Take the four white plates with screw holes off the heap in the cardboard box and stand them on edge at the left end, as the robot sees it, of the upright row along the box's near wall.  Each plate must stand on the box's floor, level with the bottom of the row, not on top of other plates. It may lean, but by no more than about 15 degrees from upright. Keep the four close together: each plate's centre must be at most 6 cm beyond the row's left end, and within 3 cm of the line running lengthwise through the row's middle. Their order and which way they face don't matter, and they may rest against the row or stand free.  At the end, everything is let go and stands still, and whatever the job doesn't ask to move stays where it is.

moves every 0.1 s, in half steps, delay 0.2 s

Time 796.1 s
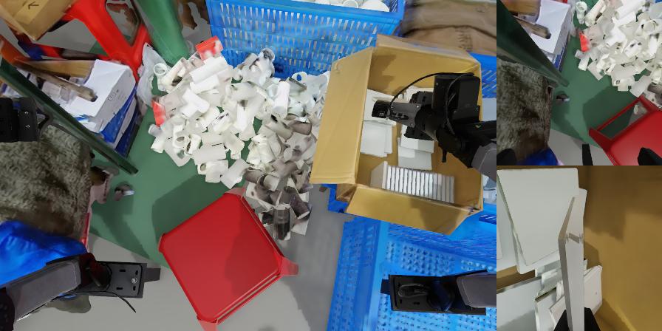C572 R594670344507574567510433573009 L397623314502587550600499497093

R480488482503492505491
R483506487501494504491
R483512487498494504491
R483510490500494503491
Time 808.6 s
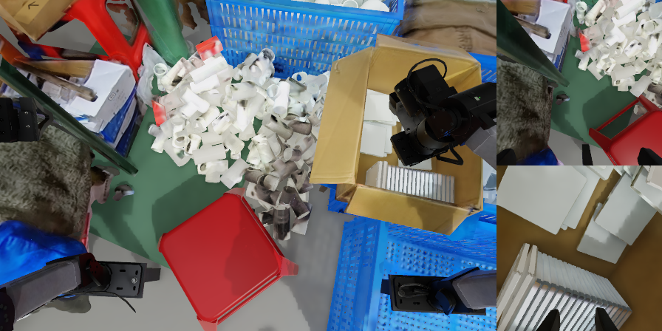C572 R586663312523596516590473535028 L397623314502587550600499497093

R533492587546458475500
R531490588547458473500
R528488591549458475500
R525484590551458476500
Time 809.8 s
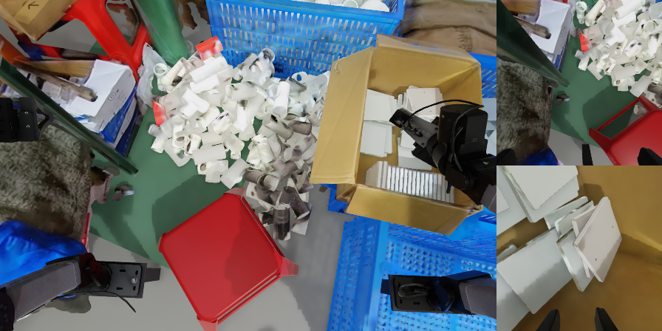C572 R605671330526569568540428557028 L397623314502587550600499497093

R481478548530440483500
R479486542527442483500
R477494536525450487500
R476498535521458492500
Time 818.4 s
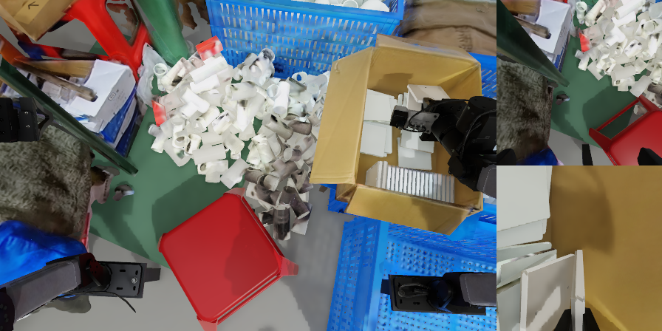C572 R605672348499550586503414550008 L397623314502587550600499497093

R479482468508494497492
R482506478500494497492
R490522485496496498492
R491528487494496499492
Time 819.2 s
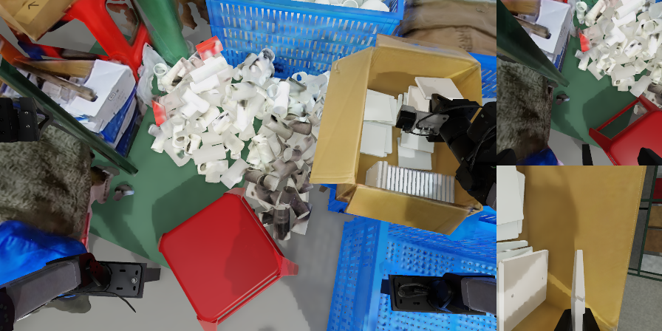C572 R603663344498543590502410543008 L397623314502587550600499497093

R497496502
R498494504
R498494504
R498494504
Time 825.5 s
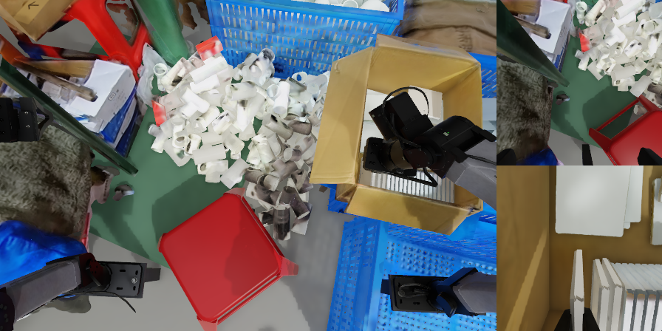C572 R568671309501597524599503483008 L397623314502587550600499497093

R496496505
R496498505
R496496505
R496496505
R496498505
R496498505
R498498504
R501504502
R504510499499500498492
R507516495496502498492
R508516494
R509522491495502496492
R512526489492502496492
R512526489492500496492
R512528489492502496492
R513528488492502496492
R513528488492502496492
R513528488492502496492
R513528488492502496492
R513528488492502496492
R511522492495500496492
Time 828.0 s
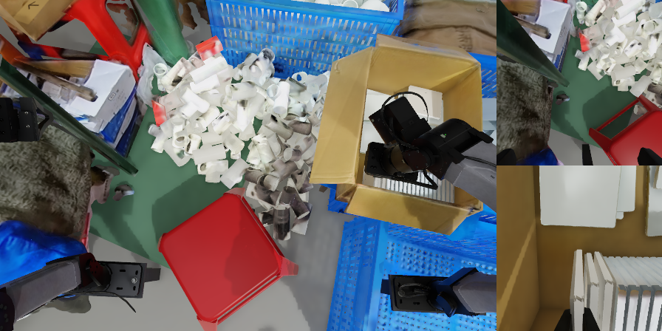C572 R570674306503598520598500482008 L397623314502587550600499497093

R498500504
hold
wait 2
R498498501500500500530
R498498501500500500530
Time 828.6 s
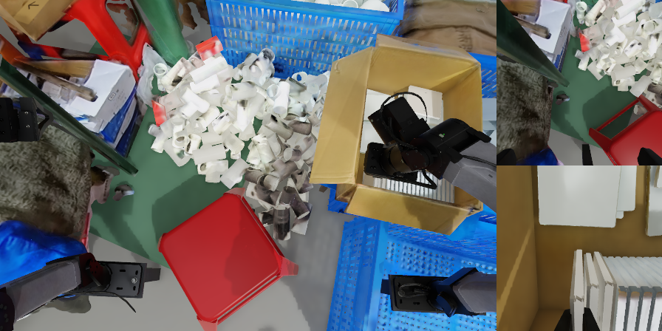C572 R570674306503598519598500482008 L397623314502587550600499497093

R498494501501500502522
R498490501504500502500
R498476504508500504500
R499462506512500506500
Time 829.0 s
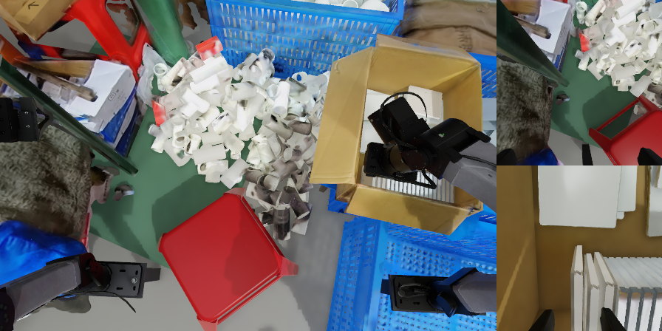C572 R570674306503598519598500482037 L397623314502587550600499497093

R504452512517494503500
R508442519518486497500
R517442527519476489500
R524442534520468480500
R534444540520462473500
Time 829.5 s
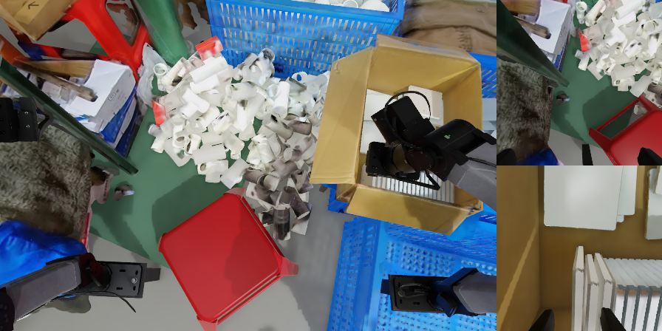C572 R570672307502598522599501485037 L397623314502587550600499497093

R540446542520458466500
R547450548520456463500
R551456550519454462500
R551462554518454460500
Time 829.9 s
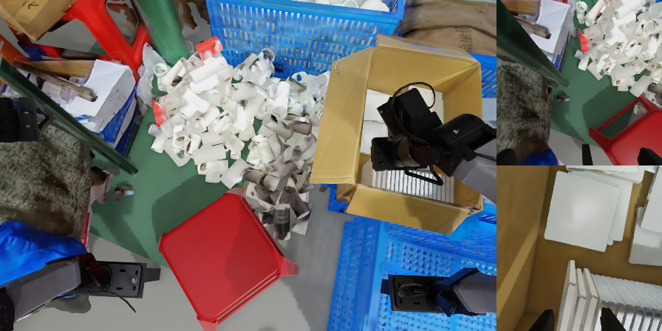C572 R573668312507596528600492503037 L397623314502587550600499497093

R549464561521452460500
R547468565521452460500
R548472567521452460500
R549480565520454459500
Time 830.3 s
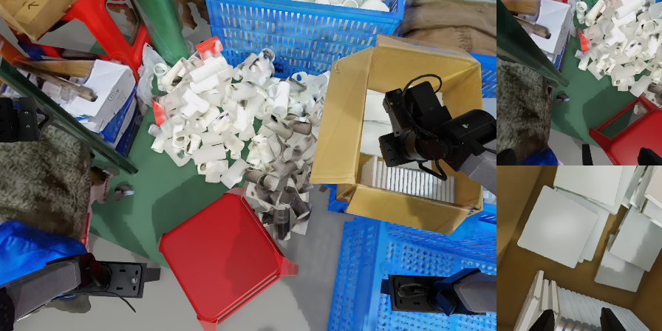C572 R580666317514593535594476525037 L397623314502587550600499497093

R550490563519454457500
R549494561516454457500
R548494564517452458500
R545494566520452459500
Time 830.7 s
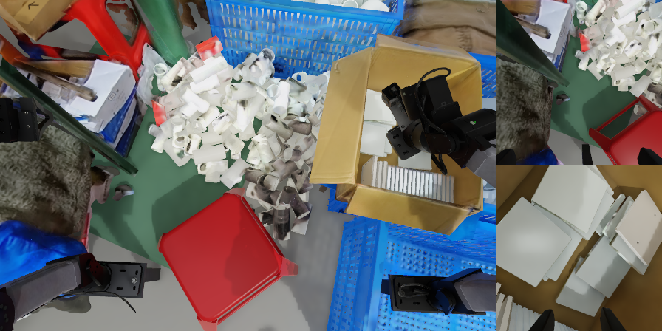C572 R587666325520588544581460543037 L397623314502587550600499497093

R542498566520454459500
R539498565520454459500
R537494569522454459500
R535498569521456460500
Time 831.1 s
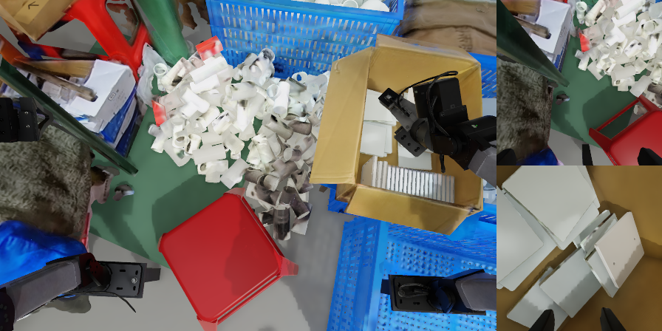C572 R593670332523582552561446558037 L397623314502587550600499497093

R529502565519458462500
R516494553517468473500
R509494547516474478500
R506492543516478484500
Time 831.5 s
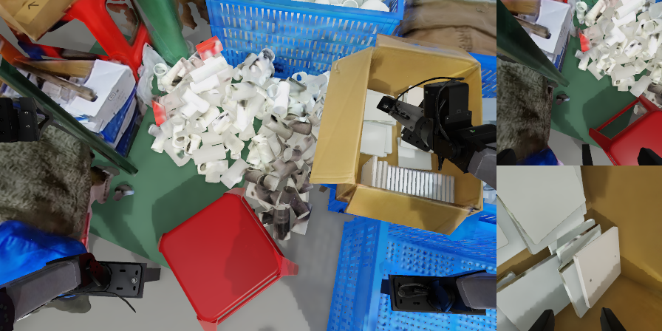C572 R599674338525576560537435566037 L397623314502587550600499497093

R508498539515482487500
R505498531513486491500
R500496527512492496500
R497494527512494499500
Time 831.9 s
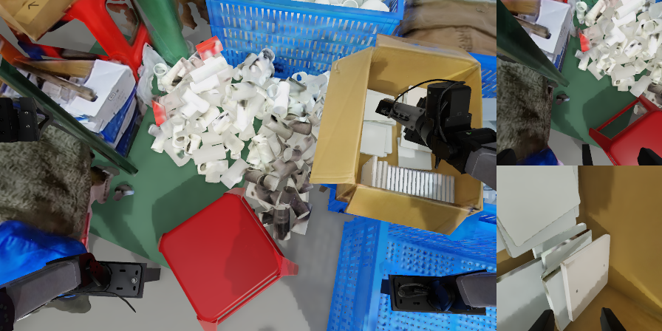C572 R602676342525572565524430567037 L397623314502587550600499497093

R496498525510498500500
R499504523508500501500
R499506523508500501500
R500498520510500503500
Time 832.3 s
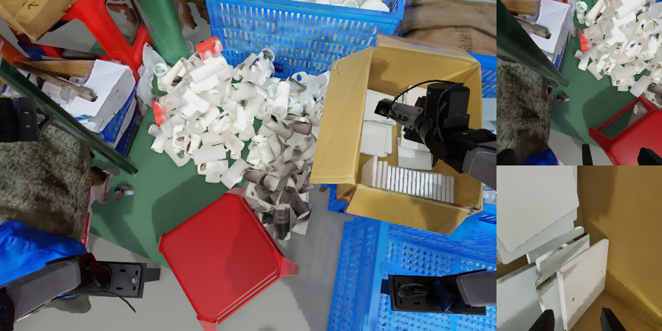C572 R602677344525570567521429567037 L397623314502587550600499497093

R499492516510500503500
R498488514510500503500
R497488512507500503500
R498490511507500503500
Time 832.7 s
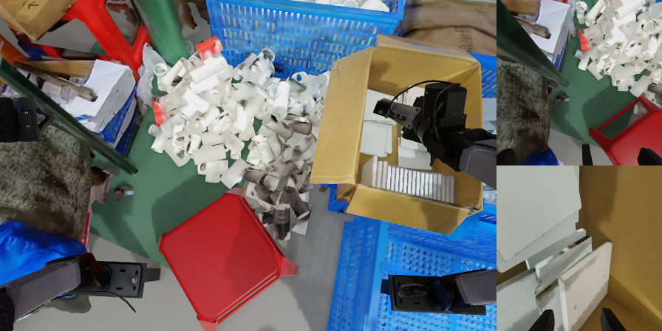C572 R602679345525570567521429567037 L397623314502587550600499497093

R497490510507500503500
R497490510507500503500
R499492508
R498494504
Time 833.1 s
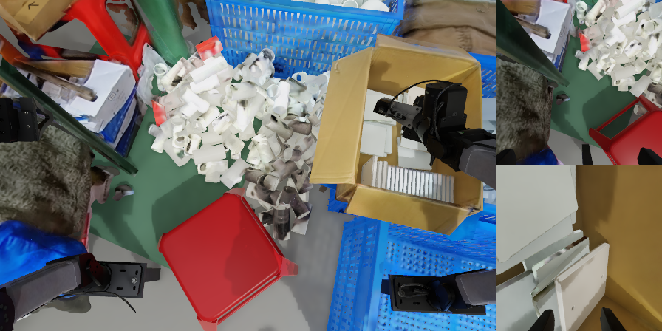C572 R602678346525569568521428566037 L397623314502587550600499497093

hold
hold
hold
R504510502497502500500
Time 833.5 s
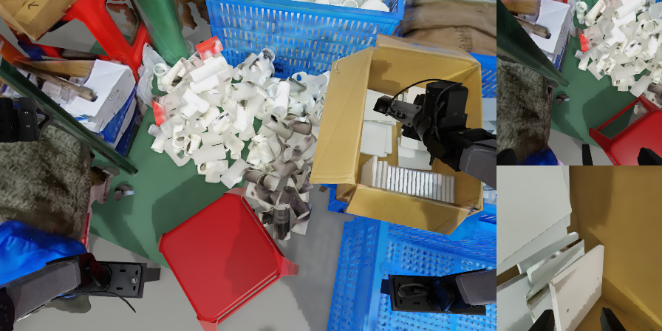C572 R602678347525568569521427565037 L397623314502587550600499497093

R509522506494502499500
R510526510494504499500
R509522516
R506504523
R506498525
R504498522
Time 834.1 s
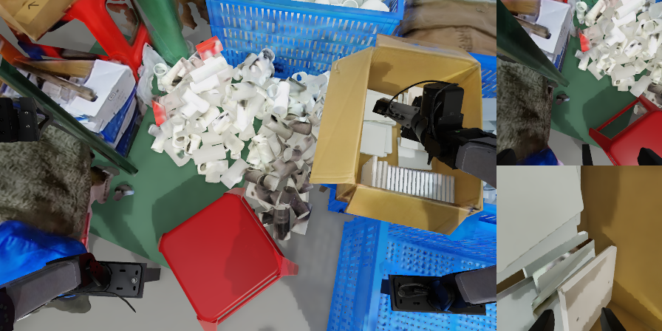C572 R603682347526570567522428566037 L397623314502587550600499497093

R497498517
R492498516
R487498517
R481498518500496500500
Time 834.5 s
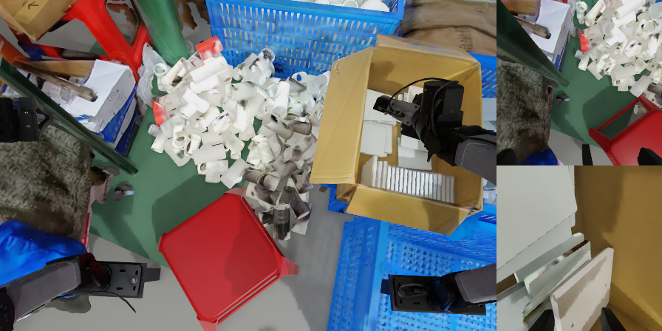C572 R604682349526570567522428566037 L397623314502587550600499497093

R477496519
R474496521500494500500
R467496523500494500500
R467496523501494502500
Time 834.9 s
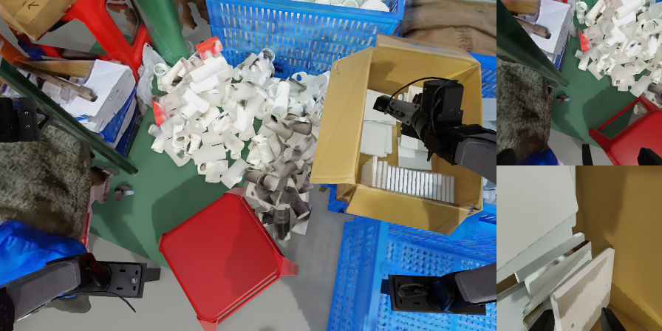C572 R604682349526570566522429567037 L397623314502587550600499497093

R469496522504492502500
R470496524505492504500
R472496523505494504500
R472494515503492505500
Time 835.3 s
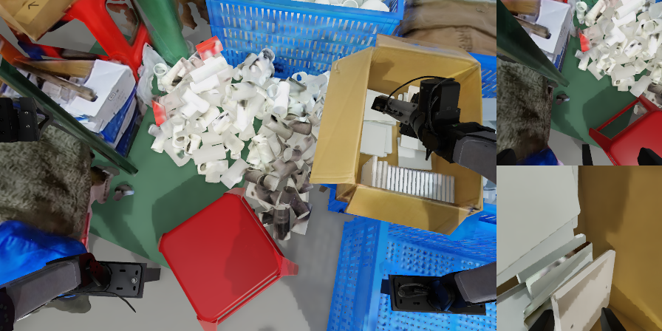C572 R603682349527571565521429568037 L397623314502587550600499497093

R473494510503492505500
R474494504503492505500
R468498501502492503500
R466500497502490503500
R462504495500490503500
R467504494500490503500
R473506493500492503500
R483506493
R487504492
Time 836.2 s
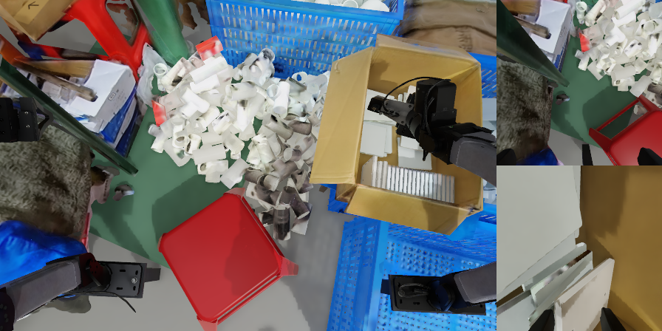C572 R600682349525570567520429567037 L397623314502587550600499497093

R489504491
R489504491
R490504493
R494500495
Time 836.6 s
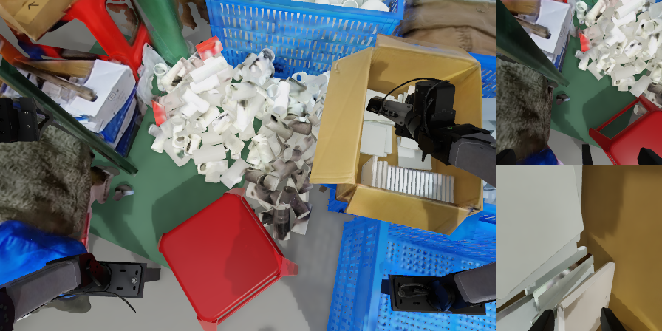C572 R599682349524570567520429567037 L397623314502587550600499497093

R498498497
hold
hold
hold
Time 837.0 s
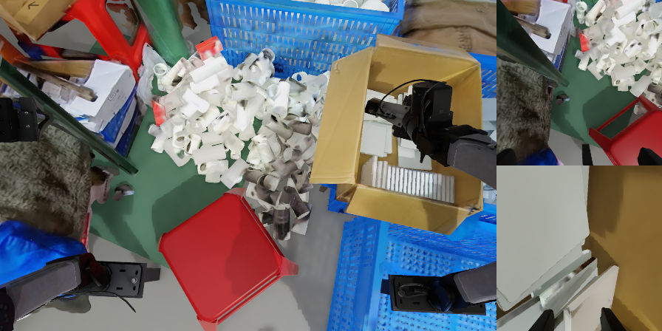C572 R598683349523570567519429568037 L397623314502587550600499497093

hold
hold
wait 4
R500496500
R500496500
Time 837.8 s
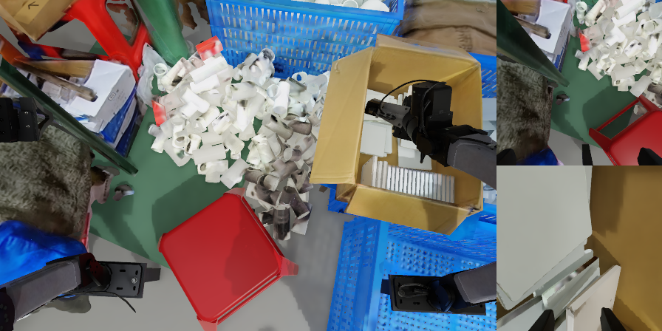C572 R598683348523571567519430569037 L397623314502587550600499497093

R502500506
R504508512497502500500
R503508515
R504508519
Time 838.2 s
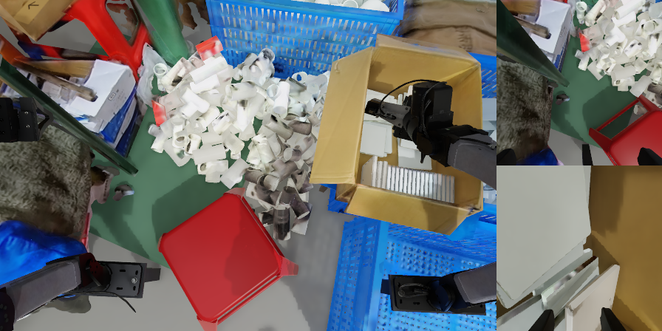C572 R598683348523571567519430568037 L397623314502587550600499497093

R509510533500504500500
R513516542
R511520536
R510518527
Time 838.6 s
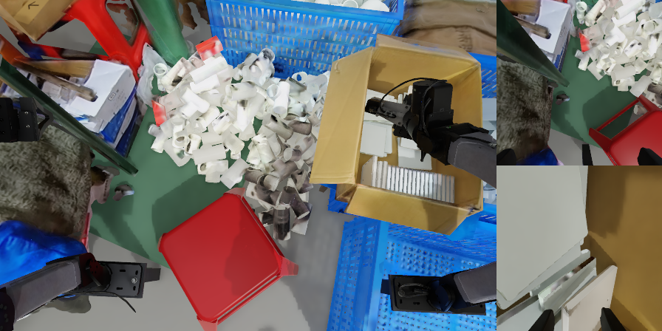C572 R598683349523571567519430569037 L397623314502587550600499497093

R509510523
R510498525503504500500
R511488526506504501500
R513476528508504501500
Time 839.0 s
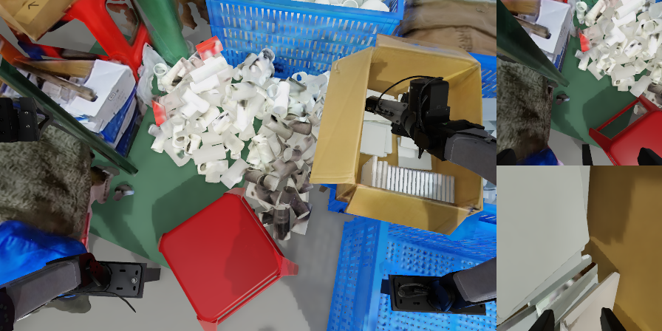C572 R598684351523572566519430569037 L397623314502587550600499497093

R515466528511506502500
R514468527511506502500
R514470527511504502500
R512472523508504501500
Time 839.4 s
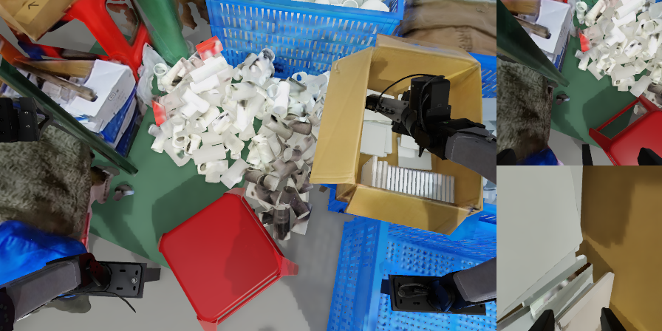C572 R598683352523571567519430568037 L397623314502587550600499497093

R512472523508504501500
R512472523508504501500
R512474523508504501500
R510478520508504501500
R505490511
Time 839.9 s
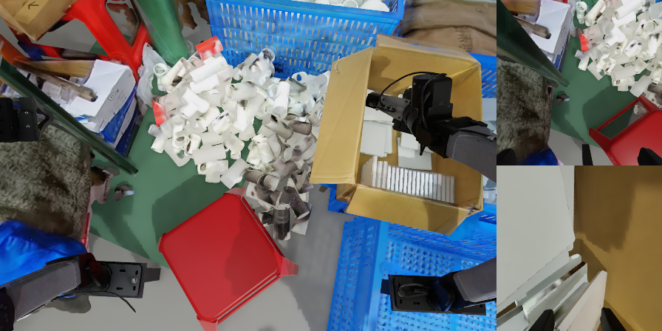C572 R599681353524570567520429567037 L397623314502587550600499497093

R501498504
hold
hold
hold
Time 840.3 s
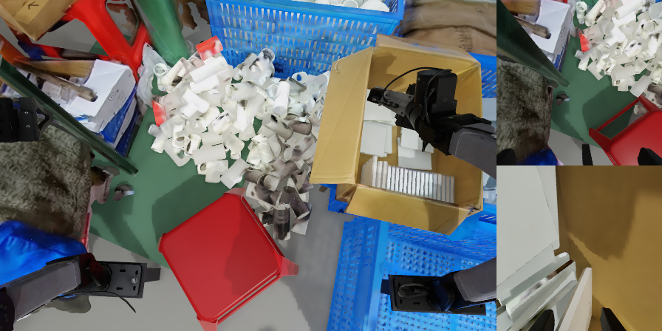C572 R600679354524569568521427566037 L397623314502587550600499497093

hold
hold
hold
hold
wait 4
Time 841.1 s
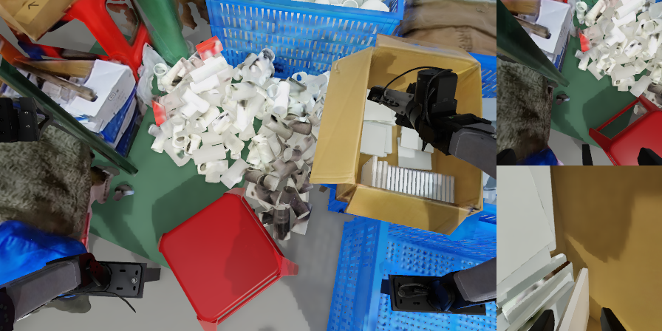C572 R600679355524568569521427565037 L397623314502587550600499497093

R508504497
R514506495497502500500
R520506493497504500500
R523506491
R521506488497504500500
R520506486
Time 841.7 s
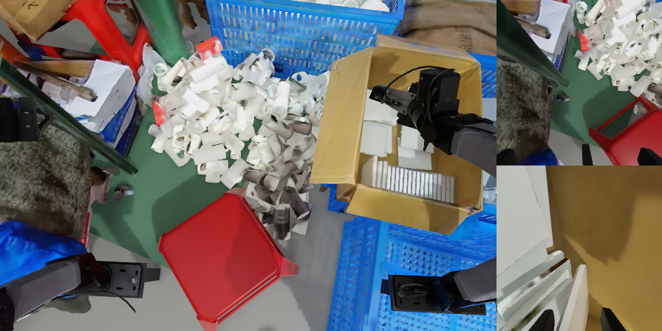C572 R601679355525568569522427564037 L397623314502587550600499497093

R520504483497504500500
R519504482
R512504482
R506504484
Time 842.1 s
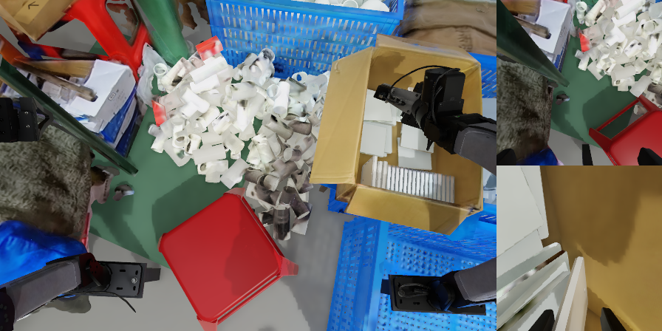C572 R604679355527568568524427564037 L397623314502587550600499497093

R502504486
R502504486
R502504486
R502502489
